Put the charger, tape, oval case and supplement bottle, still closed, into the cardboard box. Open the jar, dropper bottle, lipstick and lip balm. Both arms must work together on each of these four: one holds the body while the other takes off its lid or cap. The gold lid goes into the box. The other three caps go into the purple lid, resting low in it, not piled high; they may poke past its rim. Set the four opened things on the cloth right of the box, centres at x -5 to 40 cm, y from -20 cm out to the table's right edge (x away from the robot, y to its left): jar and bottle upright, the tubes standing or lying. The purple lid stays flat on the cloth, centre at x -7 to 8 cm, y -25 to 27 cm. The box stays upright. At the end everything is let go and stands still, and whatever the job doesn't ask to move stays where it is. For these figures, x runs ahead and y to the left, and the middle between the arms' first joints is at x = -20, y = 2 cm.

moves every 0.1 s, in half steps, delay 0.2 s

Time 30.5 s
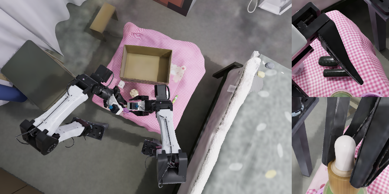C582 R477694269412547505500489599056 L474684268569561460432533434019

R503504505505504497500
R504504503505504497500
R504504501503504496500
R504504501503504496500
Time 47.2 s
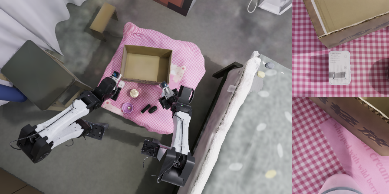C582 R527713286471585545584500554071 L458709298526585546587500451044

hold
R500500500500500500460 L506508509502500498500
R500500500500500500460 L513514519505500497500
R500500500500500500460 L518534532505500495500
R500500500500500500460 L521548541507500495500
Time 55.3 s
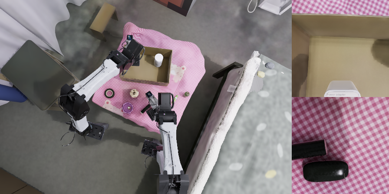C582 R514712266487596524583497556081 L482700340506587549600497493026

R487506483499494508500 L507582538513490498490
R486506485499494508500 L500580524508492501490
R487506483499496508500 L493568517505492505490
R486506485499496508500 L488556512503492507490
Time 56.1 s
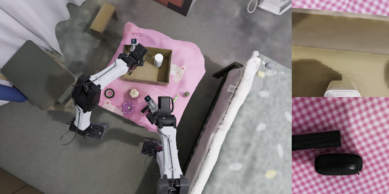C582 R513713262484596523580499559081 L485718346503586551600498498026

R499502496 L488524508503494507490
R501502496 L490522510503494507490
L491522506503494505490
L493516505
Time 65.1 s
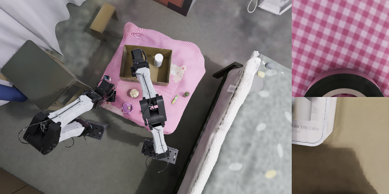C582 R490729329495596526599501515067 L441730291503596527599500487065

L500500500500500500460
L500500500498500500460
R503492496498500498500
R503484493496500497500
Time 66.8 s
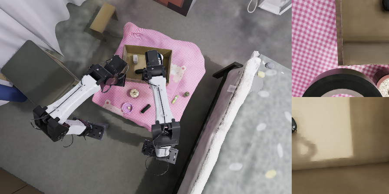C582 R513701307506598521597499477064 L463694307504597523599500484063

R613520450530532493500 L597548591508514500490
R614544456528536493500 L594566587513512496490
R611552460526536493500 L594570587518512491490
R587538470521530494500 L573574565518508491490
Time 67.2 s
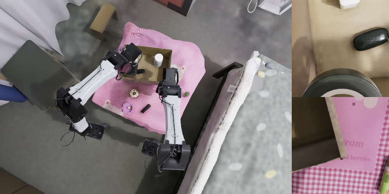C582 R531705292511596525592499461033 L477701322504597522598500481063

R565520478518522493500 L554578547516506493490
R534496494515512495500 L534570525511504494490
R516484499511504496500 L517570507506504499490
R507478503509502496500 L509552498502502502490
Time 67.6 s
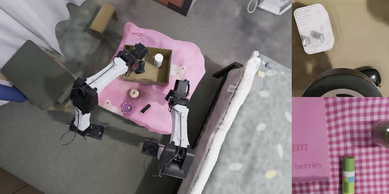C582 R544716283516596525585500447033 L486716330507596526597499478063

R506478501507502495500 L507534495502502502490
R506478501507502497500 L509516498
R506478501507502497500 L509506498
R506480501507502497500 L509502498
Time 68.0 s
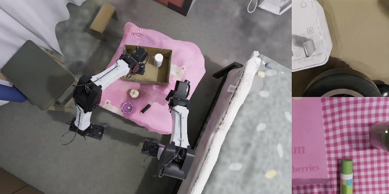C582 R544716283517595526584500446033 L486724330507597525597499478063

R506480501507502497500 L509500498
R506482501507502497500 L507502495
R504488499 L507502495
R502498498 L507502495
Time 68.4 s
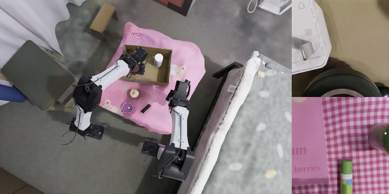C582 R545715284517594528584501446033 L486725331507596526597499477063

R500502498 L503502496
R501504496
R500504498 L498502502
L498502502
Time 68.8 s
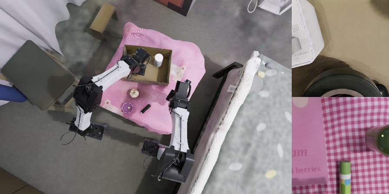C582 R545713284518594529584501446033 L487724330507596526597499476063

hold
hold
hold
hold
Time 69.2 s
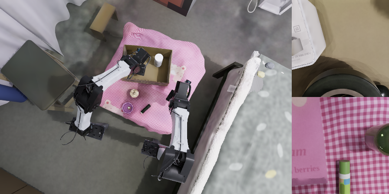C582 R545714283518594529584501446033 L487725330506596526597500476063

R503506507502498498500 L500498500500500500515
R507512516 L500498500500500500515
R514530523504498499500 L500498500500500500513
R520548526
R518560524 L496492497498500502500
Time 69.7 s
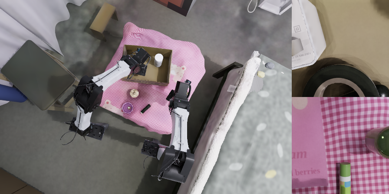C582 R546714284519593531584501445033 L487725330506596526597500476076

R514560521 L493484495
R508552520 L491458492497500504500
R507546520500494500500 L493430495497500504500
R501538514498494502500 L495398495502502502500
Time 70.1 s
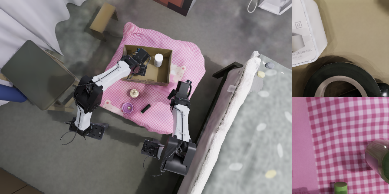C582 R549722286520593530583501444033 L486725329505597525597501476076

R500530510498494502500 L495380493506506503500
R499520506498494502500 L491394484507508503500
R497514504 L492406478510508502500
R496514499496494501500 L495430481508506500500
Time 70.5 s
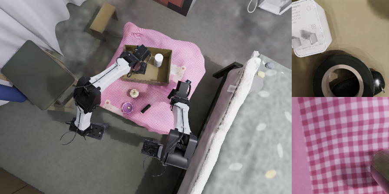C582 R550727288520593530583500444033 L486716329503597525597503476076

R494514499495494503500 L500450490507504497500
R494514497495494503500 L497464493504502499463
R494514497495496503500 L497468495504502499463
R494514497495494503500 L498468498505502497480
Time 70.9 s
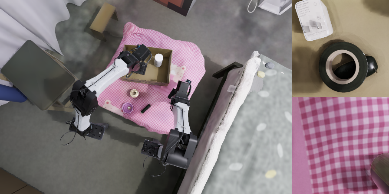C582 R550727288520593530583501444033 L486710327503596527596505474067

R494512499495496503500 L500468498
R496506499 L500470498
L500476498
L500488498
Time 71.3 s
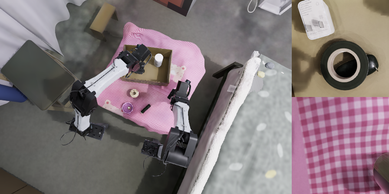C582 R550729288519594529584500445033 L485708327503596528596505473040

hold
L498506498
L498508498
L498506498
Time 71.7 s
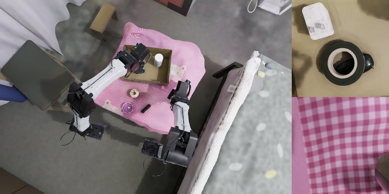C582 R549729288518594529584500446033 L485705327505595529596504473040

L498506498
R501496504 L500506500
R501498504 L500504500
R501498504
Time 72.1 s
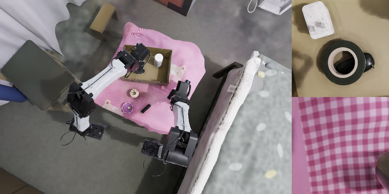C582 R549729287518594528584500446033 L485705327504596529596504473040

L500504500
hold
hold
hold
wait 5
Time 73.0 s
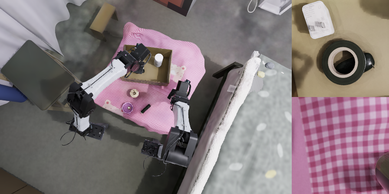C582 R549729288518594528584500446033 L485705327504596529596504473040

hold
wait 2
R500500500500500500467 L512490488502508490500
R500500500500500500467 L527478477506516479500
R500500500500500500487 L535442442511532461500
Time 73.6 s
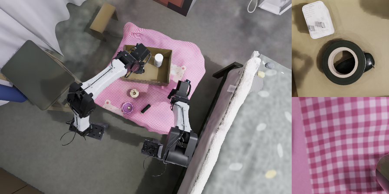C582 R549729288518594529584501446023 L485706327504596529596504473040

R500500500500500500488 L548396415520542445500
R500500498500500500488 L552370396529548430500
L557370391535550423500
R497496493498502502490 L551406381538550426500
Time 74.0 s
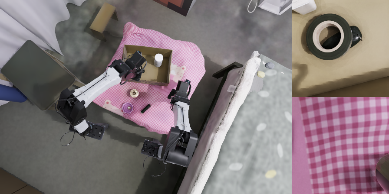C582 R549729288518594529584501446013 L485703314519594528592494460040

R494490487495506503490 L548434377542550428500
R475476471490520510490 L541456369545546431500
R457460455485534517490 L538458371549544432500
R422446439477554526490 L538460375549540434500
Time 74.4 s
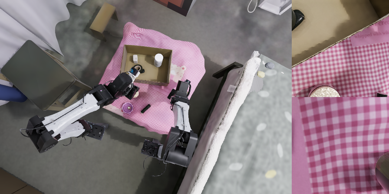C582 R549729287517595527583501445013 L486696291552579532575477438039

R393436429469566533490 L535464380548536440500
R373436417464574538490 L529470408539526452500
R363444405460578541490 L522474435529518465500
R368448400458576541490 L521466475517508473500
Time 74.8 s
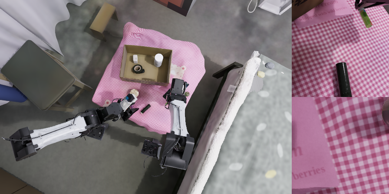C582 R538722283511598516570504428013 L487702266575560527550475417039

R375448405458570539490 L517466497510502479500
R406454427468552529490 L515464507507500483500
R433460445478534520490 L513466507507500485500
R463470460486520512490 L511470506505500487500
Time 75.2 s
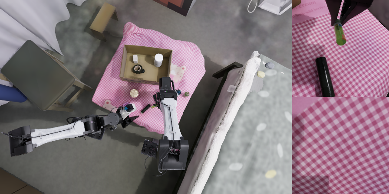C582 R519716273494600498544501410013 L487703259580553526543478412039

R481476472491512506490 L511470504505500487500
R490480480493508503490 L511470504505500487500
R493482482495504503490 L511470504505500487500
R493482484 L509474504504498489500
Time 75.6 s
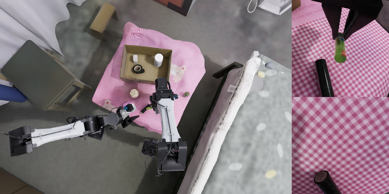C582 R513714269488599492535497406013 L488702259581552526542478412039

R493482484 L506482503503498493500
R494484487 L504492503
R498490491
R499496494
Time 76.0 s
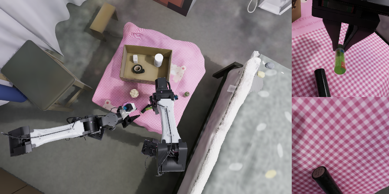C582 R512713268487599491534496406013 L489699260583548528542478412039

L500504498
L498504498
L498504498
L498504500
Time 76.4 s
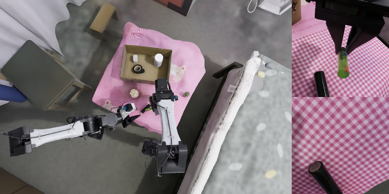C582 R512712267487599491534495406013 L489698260584547528542478412039

L498504500
L498504500
L498504500
L498504500
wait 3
L511502504500500500500
L525500507501500496500
L546510513
L564506518502500490500
L571502521502500488500
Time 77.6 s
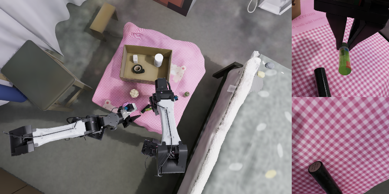C582 R512712267487599491534495406013 L490702260582550528542479412039

L575488522503500484500
L566472518503500482500
L552472516503500484500
L537468511503500486500
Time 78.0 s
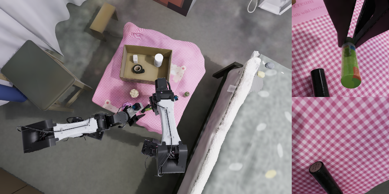C582 R512712267487599491534496406013 L497710262580554527543480412039

L529470509502500488500
L523472508502500488500
L521474508502500490500
L519476508502500490500
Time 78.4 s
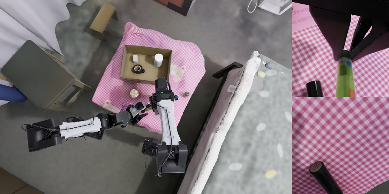C582 R512712267487599491534496406013 L500710262581552527543479412039

L519478508502500490500
L517480505501500492500
L511486504
L506492503
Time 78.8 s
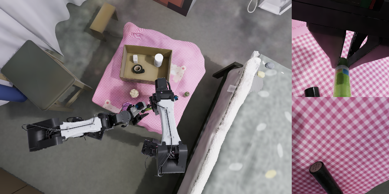C582 R512712267487599491534496406013 L501708263582550527542479412039

hold
hold
hold
hold
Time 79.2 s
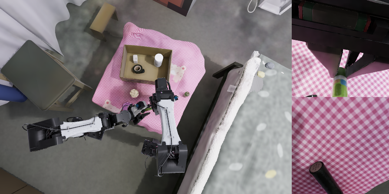C582 R512712267487599491534496406013 L502706263583548528542478412039

L498502500500500500460
L498502500500500500460
L498502500500500500484
L498502498500502500487
